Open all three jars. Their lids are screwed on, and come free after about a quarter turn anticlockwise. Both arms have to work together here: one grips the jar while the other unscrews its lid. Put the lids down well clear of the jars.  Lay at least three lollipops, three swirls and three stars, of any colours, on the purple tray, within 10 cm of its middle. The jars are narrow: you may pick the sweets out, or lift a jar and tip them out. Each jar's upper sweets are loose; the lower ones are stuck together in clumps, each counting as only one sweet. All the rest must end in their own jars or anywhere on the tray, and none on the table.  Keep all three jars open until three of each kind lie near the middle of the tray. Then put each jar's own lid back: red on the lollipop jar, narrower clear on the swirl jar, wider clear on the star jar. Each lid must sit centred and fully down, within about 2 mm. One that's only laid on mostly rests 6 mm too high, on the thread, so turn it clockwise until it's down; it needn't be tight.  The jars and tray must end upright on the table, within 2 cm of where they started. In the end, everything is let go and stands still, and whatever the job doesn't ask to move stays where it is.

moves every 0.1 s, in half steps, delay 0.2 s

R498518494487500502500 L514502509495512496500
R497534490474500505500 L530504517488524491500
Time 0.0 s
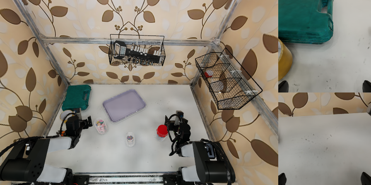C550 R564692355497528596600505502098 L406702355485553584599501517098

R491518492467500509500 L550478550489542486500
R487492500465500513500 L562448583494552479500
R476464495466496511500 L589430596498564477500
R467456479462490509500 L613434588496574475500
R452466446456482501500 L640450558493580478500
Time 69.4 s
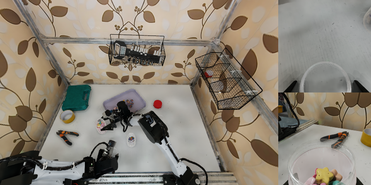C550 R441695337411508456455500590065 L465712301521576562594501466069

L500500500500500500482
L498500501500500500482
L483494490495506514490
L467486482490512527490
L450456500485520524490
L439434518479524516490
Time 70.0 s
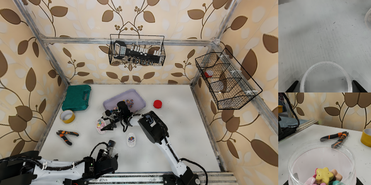C550 R441695337411507456455500590065 L463712300520576561594503466067

L415424536479526508490
L406426535479534508490
L408426524486544505490
L418420511493554500490
L442412529506552495490
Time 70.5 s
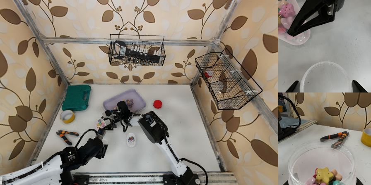C550 R441695337411508456455500590065 L448695311521580556593501464067

L463408550516546491490
L489440548511538492490
L504466539505530494490
L519486518502524493490
L520484510505518494490
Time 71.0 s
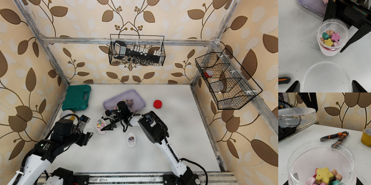C550 R441695337411508456455500590065 L431680321528577558590501455067

L516480508508512491490
L513478508510510493490
L513480508508508494490
L513480508508506494490
L512480509508504494490
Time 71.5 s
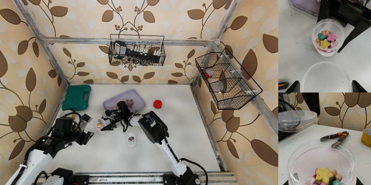C550 R441695337411508456455501590065 L432681322532578553586500449067

L509484508506502495490
L505490506505502496490
L502494503
hold
hold
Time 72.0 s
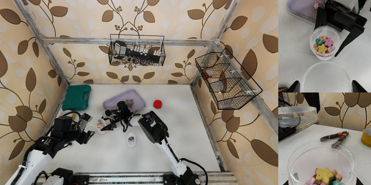C550 R441695337411508456455501590065 L434678323536575555584499446067

hold
L506494518509498496490
L513486538520498490490
L519490546523498488490
L524504542522498486490
L525518536516498485490
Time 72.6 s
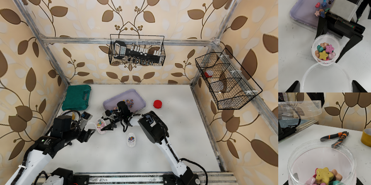C550 R441695337411508456455501590065 L435675326537571560584501446067

L525518534516500485490
L525522531512500489490
L524530525508500491490
L521540522504500495490
L519548518
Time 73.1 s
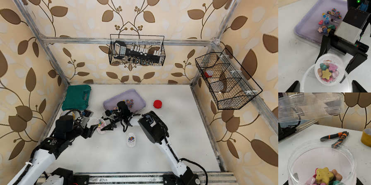C550 R441695337411508456455501590065 L438676334542559569585502447067

L516546515496498498490
L514540512494498499490
L510532513
L508528511
L507530502491498504490
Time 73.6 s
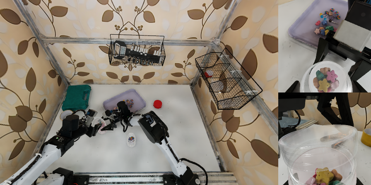C550 R441695337411508456455501590065 L441682337543559568584500446067

L503536498486496508490
L499532496483496510490
L497532492478496511490
L493534488477496512490
L494534485475496514490
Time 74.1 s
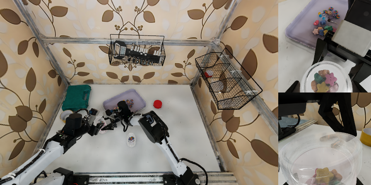C550 R442695338410508456456501590065 L443683339543562566584499446067

L492534483475496514490
L492532483474496515490
L491534482474496515490
L490534480472496516490
L500530477476508515490
